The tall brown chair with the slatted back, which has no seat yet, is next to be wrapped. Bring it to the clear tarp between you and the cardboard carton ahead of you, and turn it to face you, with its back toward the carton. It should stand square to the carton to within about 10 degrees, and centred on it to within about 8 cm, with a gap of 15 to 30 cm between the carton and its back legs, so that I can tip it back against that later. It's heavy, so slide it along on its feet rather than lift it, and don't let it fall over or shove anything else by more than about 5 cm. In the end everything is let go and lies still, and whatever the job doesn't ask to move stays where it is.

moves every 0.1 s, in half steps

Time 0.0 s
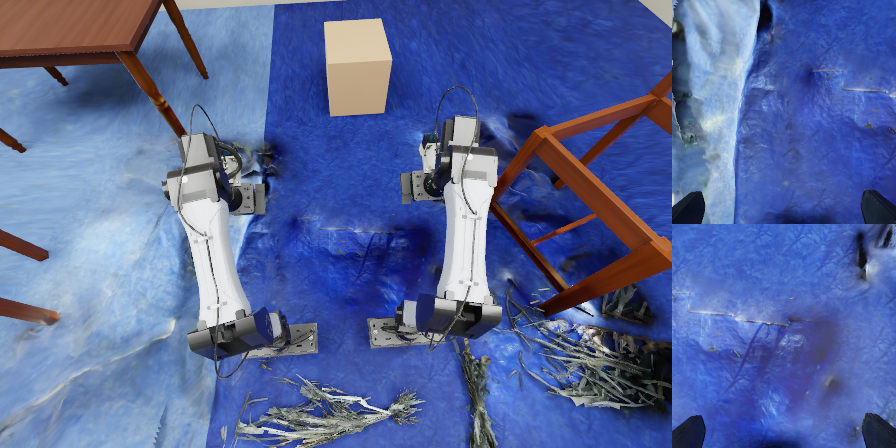C561 R550648353494590543600502510093 L441647344496590544600501507092

R508506508503504497500 L508506507504504499500
R516512515507508496500 L515512513507506496500
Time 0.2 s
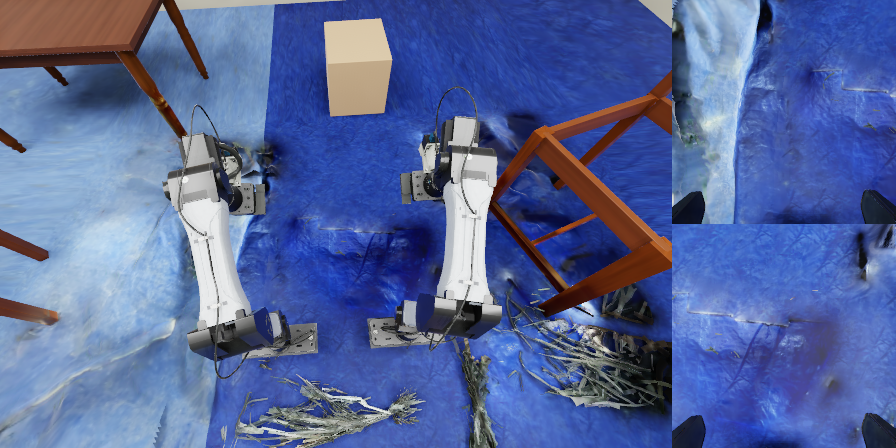C561 R550649354494590543600502510093 L441648344496590544600501507092

R528522527514516491500 L529520522515512493500
R539524530520524487500 L547522529522518489500
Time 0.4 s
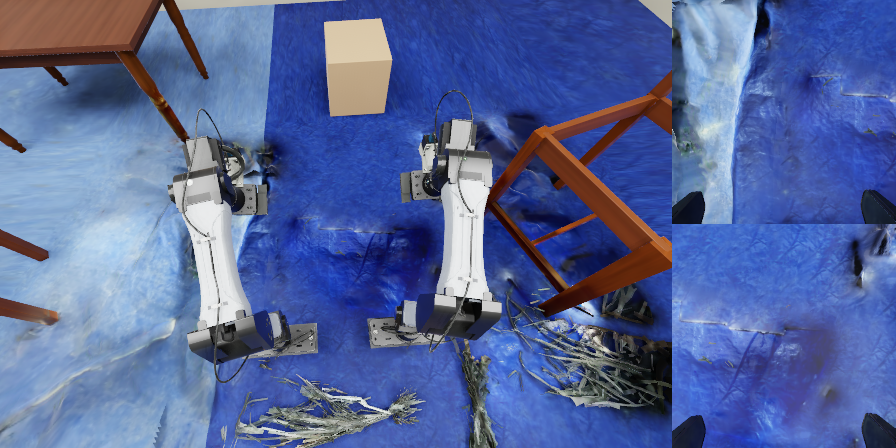C561 R552653358497588547600500507093 L442650347498588548600500504092

R552524532525532484500 L562526531526524486500
R562524531527536484500 L568528532527528484500
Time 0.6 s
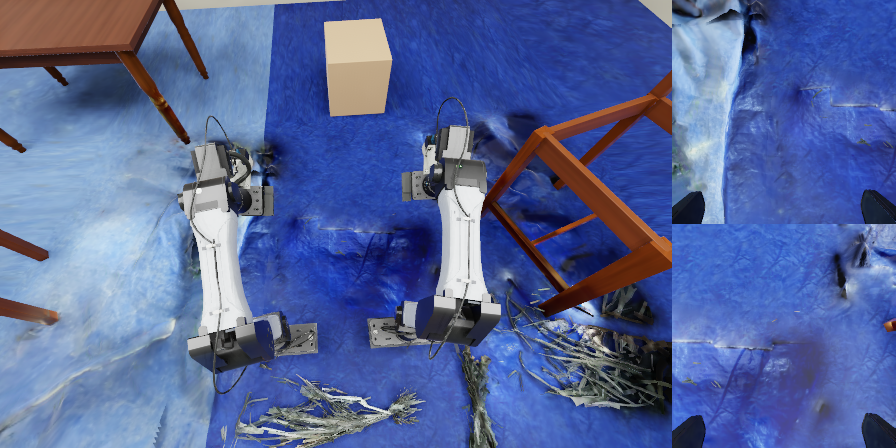C561 R555656362504584553600495501093 L446653350503584555600498498092

R568524530527540484500 L573530533527528482500
R570524530527542482500 L575528533528530479500
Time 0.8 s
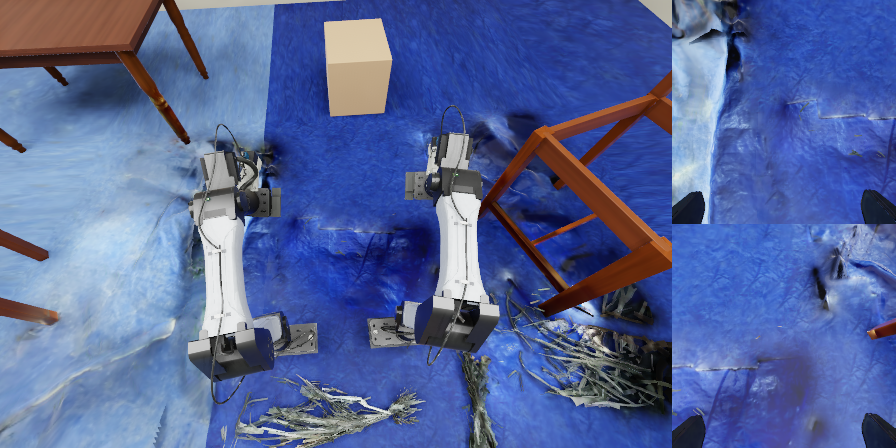C561 R560659366512580559599491492093 L450656354509579561600495491092

R573522527527542482500 L578526530528530479500
R575520524527544482500 L580524527528532479500
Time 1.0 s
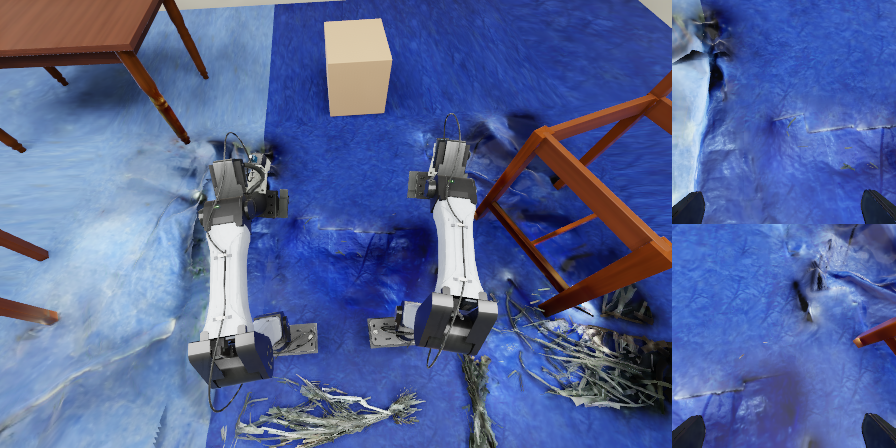C561 R565662370521574564598487482093 L456659357517573567598493483092

R577516522529544481500 L581522523526532480500
R576514520529542481500 L578522522526530478500
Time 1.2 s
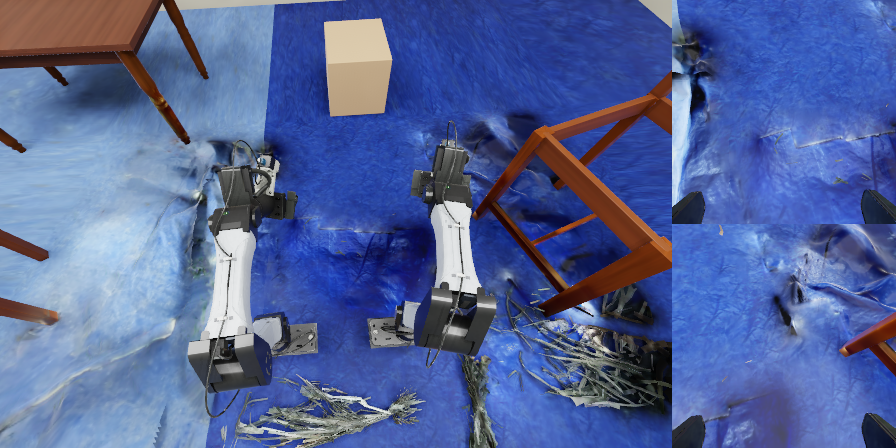C561 R569664373529569567595485474093 L460660359522568570597492477092

R577512516527542482500 L578520520524530478500
R577514514527542484500 L577520516524530478500
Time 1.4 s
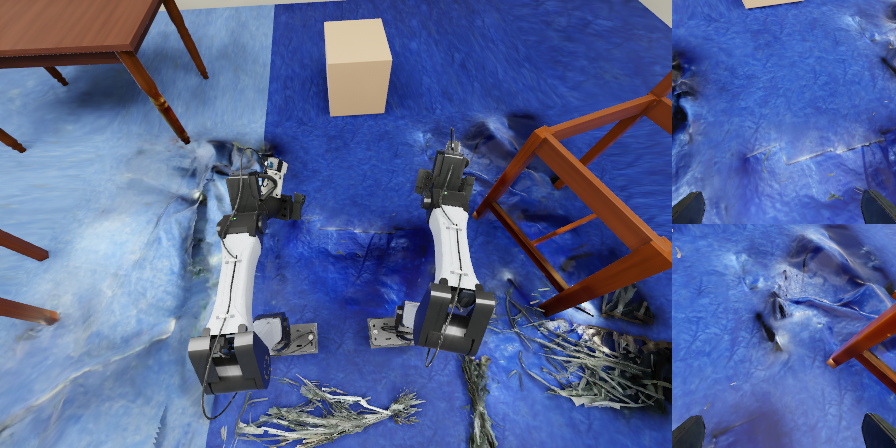C561 R576665376541559570591483462093 L466663363532559574594490467092

R577518514527544484500 L579518513524530480500
R578528511523544485500 L578518511524530480500
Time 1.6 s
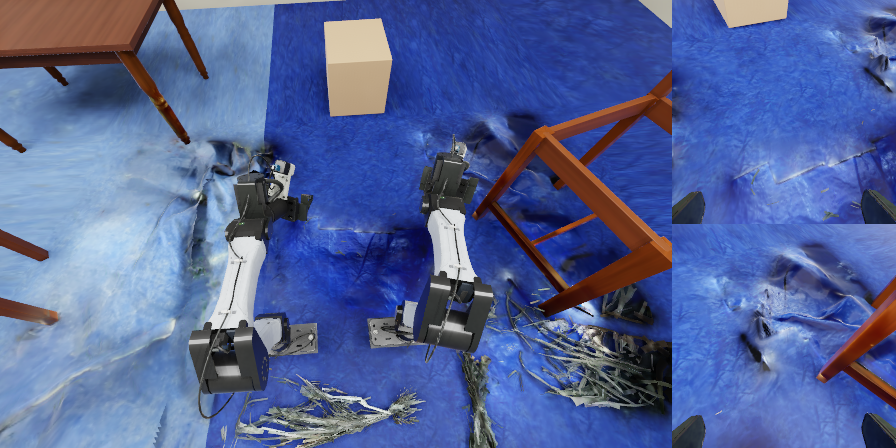C561 R581667379550550571586483452093 L471665365540551577591490460092

R575530508523544485500 L578518509524532480500
R575526506523544485500 L575520508522532479500
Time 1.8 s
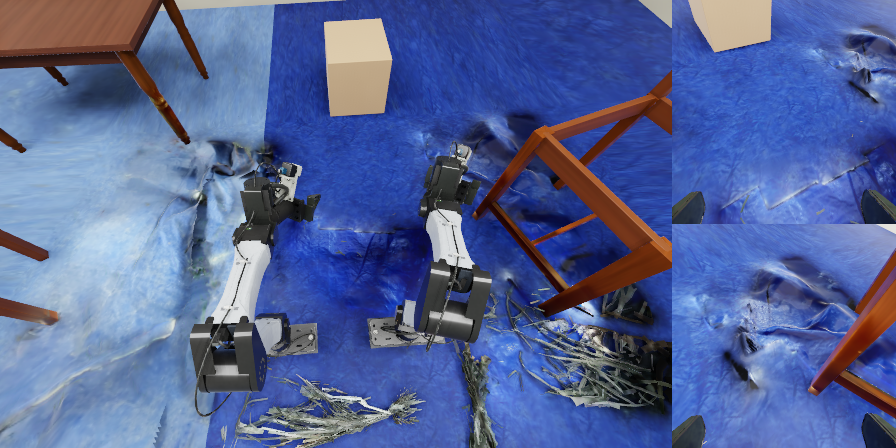C561 R586669381558542570580483443093 L477665367547541578587491452092

R572524503523544485500 L575528504518532480500
R572524501523544485500 L574532502516532480500
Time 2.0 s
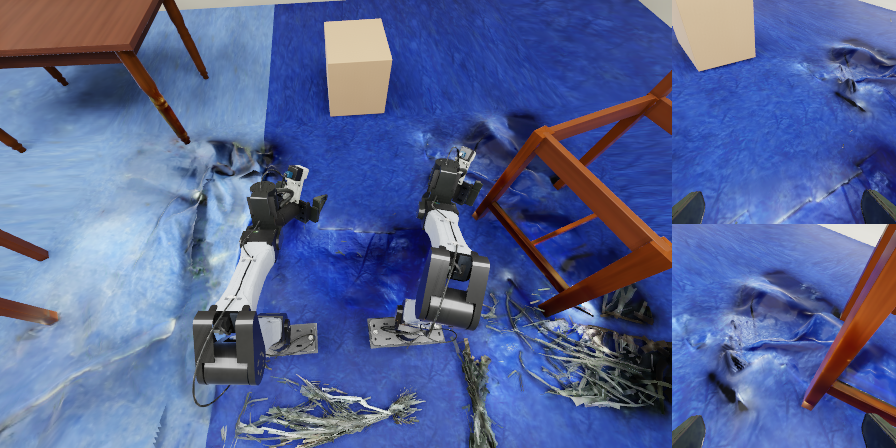C561 R591670383567533567574485434093 L482667369554532578583492445092

R571526497523544485500 L576530500517532482500
R568528493523544485500 L573532498517532482500
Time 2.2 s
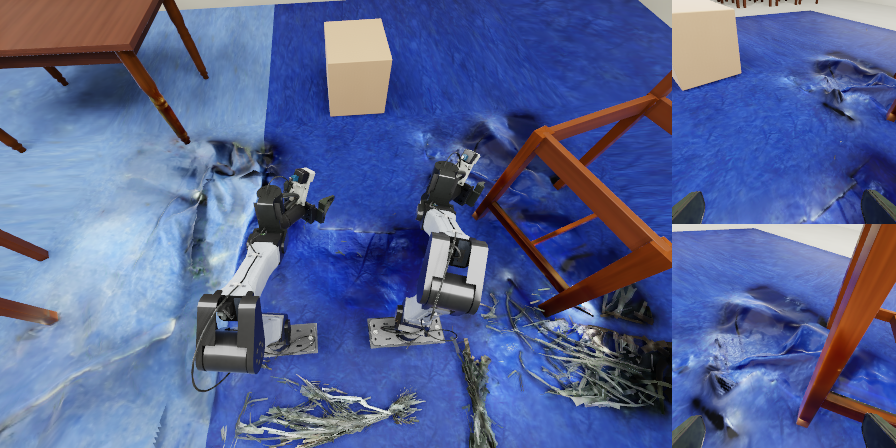C561 R596672385574524563566488426093 L487668370561523576578494438092

R563528490521542485500 L569532497515530484500
R555526488518538488500 L562532493511528485500
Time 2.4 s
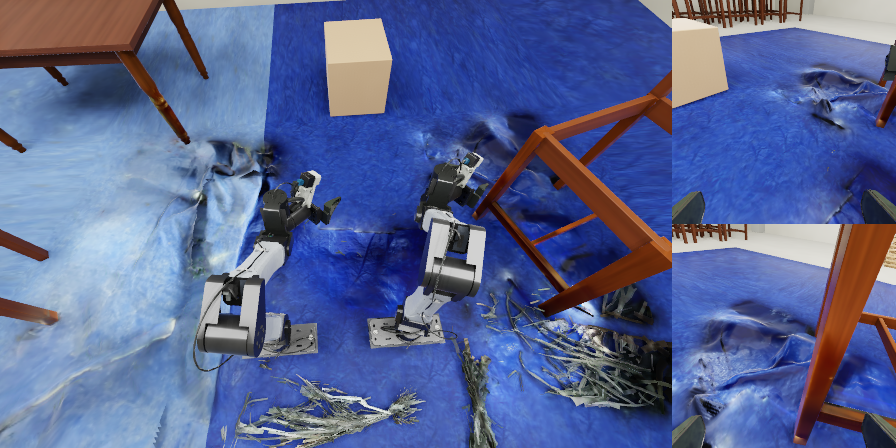C561 R600674385581516557559491419093 L492670371567515573574496433092

R546522486512532489500 L551528491508524488500
R538516486508528490500 L543522491504520489500
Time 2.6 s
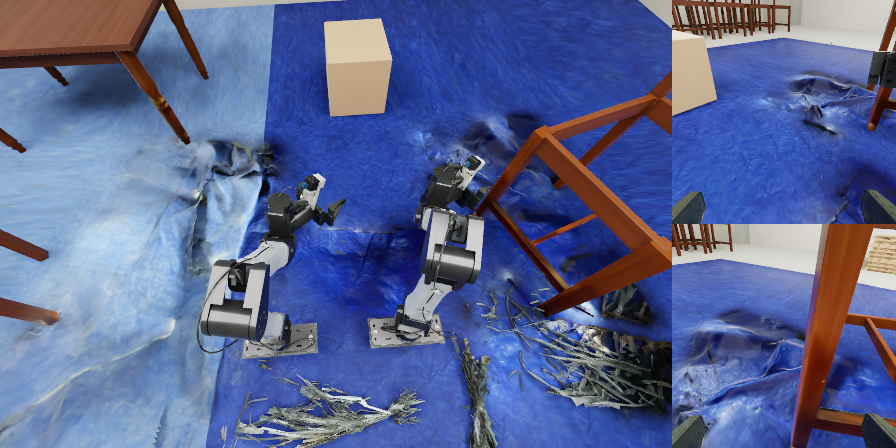C561 R603675385585511552553494415093 L496671371571511570570498429092

R532512487507524492500 L535518492502518491500
R528508490507520492500 L531516493503516493500
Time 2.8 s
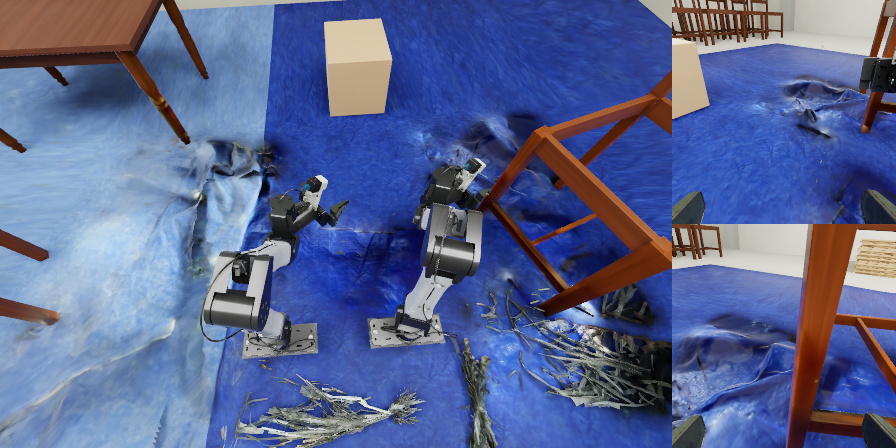C561 R605677385587509548548495413093 L498672371573508567568498426092

R525502492507518494500 L529514492503514493500
R521500495505514495500 L525512491501512496500
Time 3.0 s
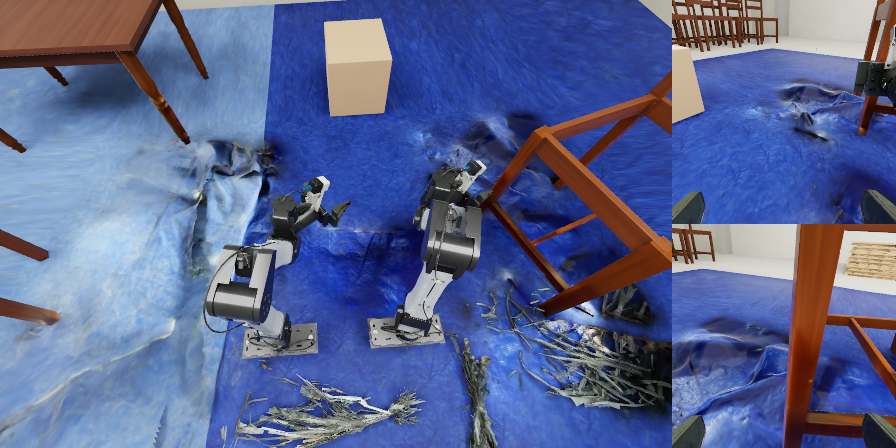C561 R606678384589507545545495411093 L499673371575505566566499425092

R520496498507512494500 L523514491501512496500
R521492502509512494500 L523512493503512495500
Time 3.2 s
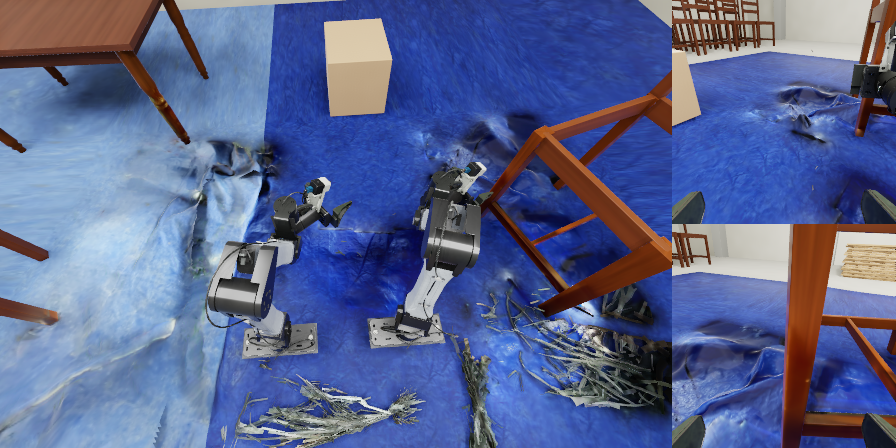C561 R607679384590505543543496410093 L501673371576503565565500424092

R521494502509514494500 L523514493503512495500
R517490502507512494500 L519514492499510496500
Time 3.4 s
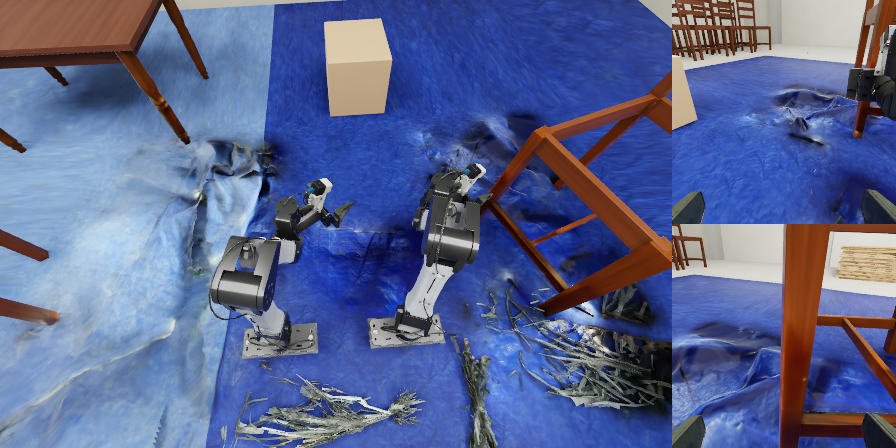C561 R608680383591504541541496409093 L502673371578502563563501422092

R515484505507508496500 L512510491497506497500
R511478506507506496500 L510506492495506497500
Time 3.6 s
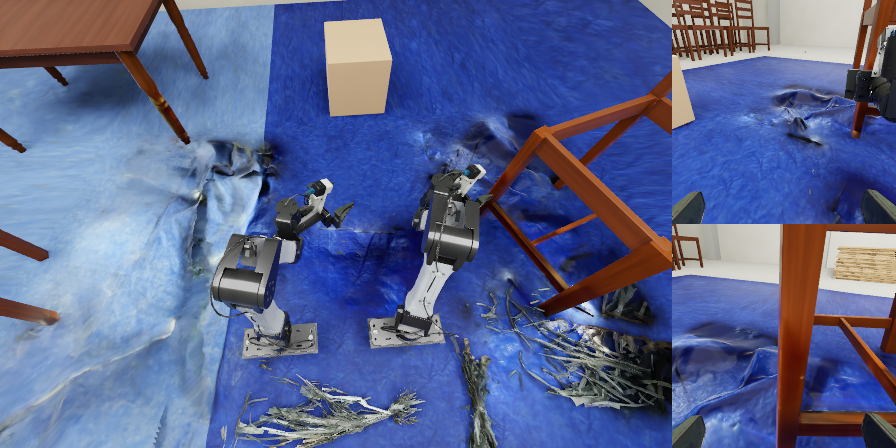C561 R608681383591504540540496409093 L502674371578501563563500422092

R511476506507504496500 L509504494498504498500
R510478508505504497500 L509504494
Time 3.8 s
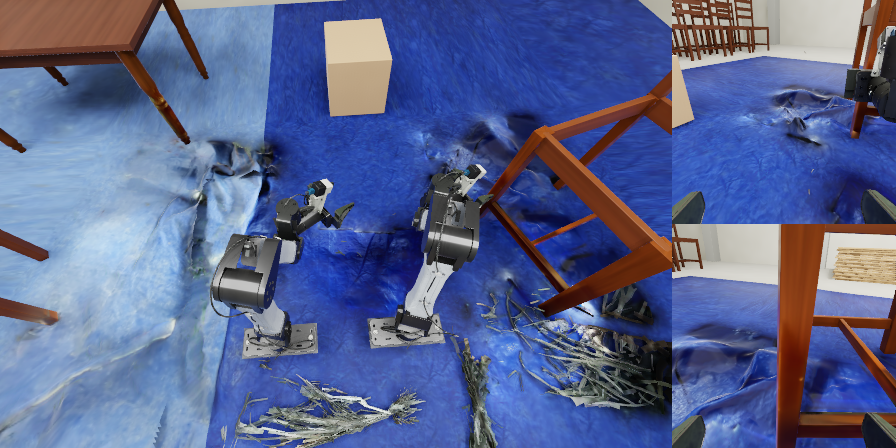C561 R608680383592503540540496408093 L502674371578501562562500422092

R510480508505504497500 L509504494
R508484507506504499500 L505504497
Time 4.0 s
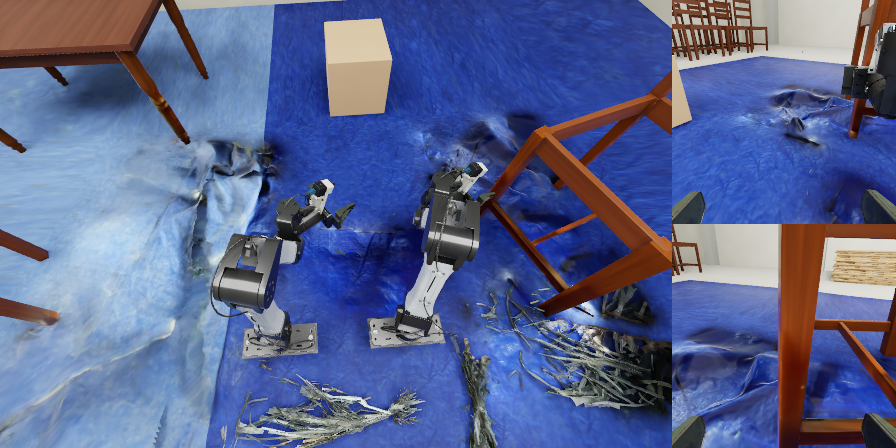C561 R609679384592502539539497408093 L503674370579501562562500421092

R504492501 L503504497
R504498499
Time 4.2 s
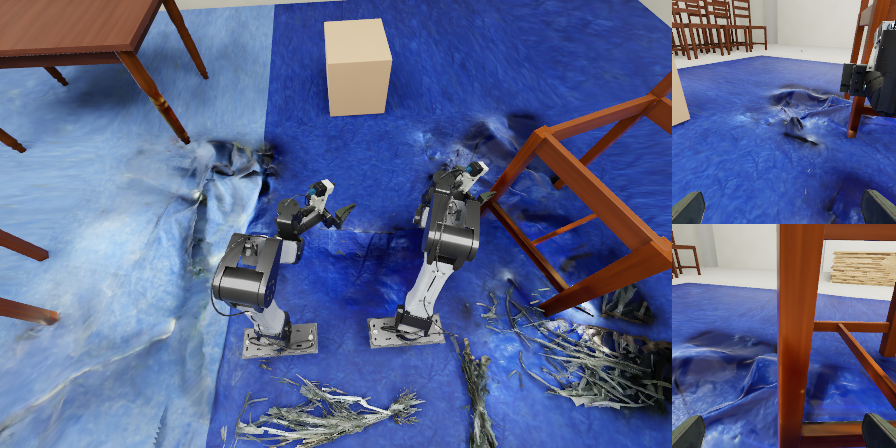C561 R609678384592502538538498408093 L503674370579502562562499421092

hold
hold
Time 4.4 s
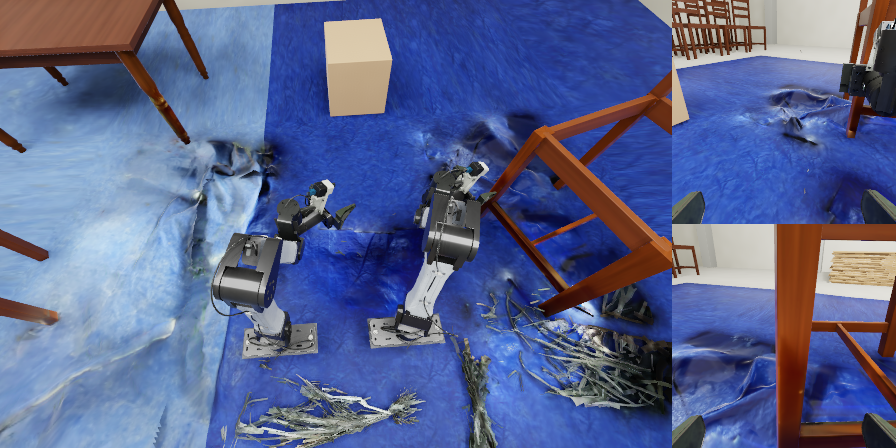C561 R610678384592501538538498408093 L503674370579501561561499421092

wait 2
R515502505
R530504508
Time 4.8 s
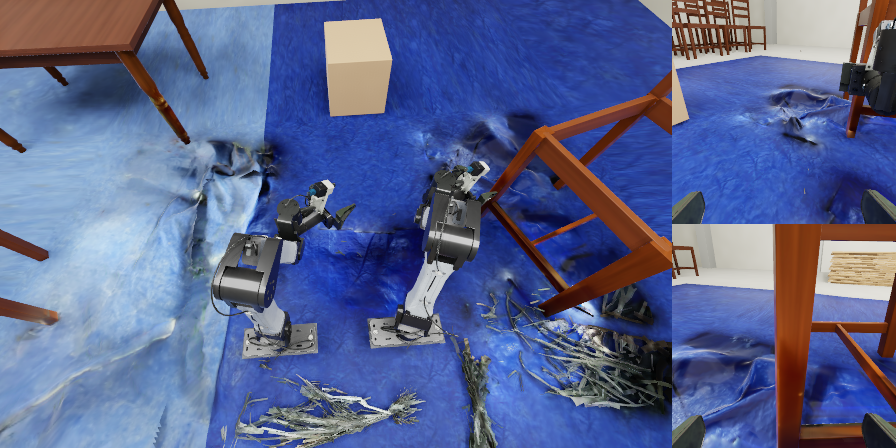C561 R611678384593501537537498407093 L503674370579501561561499421092

R554506515
R566508522
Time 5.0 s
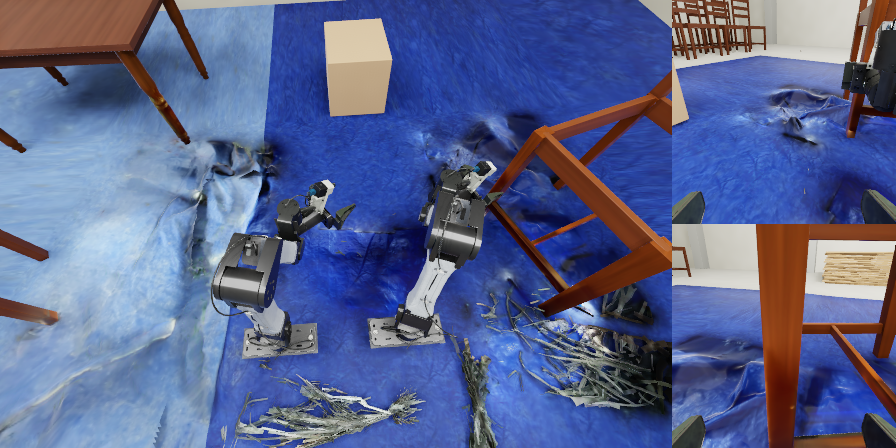C561 R617678384594501534534498406093 L503674370579501561561499421092

R570506532498492500500
R567506536498490500500
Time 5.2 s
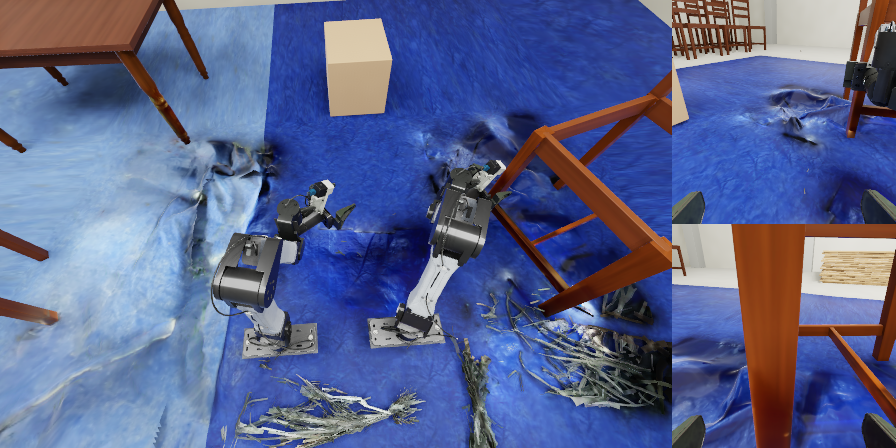C561 R624679385594501533533498406093 L503674370579501561561499421092

R558504539500488500500
R549504536500488500500
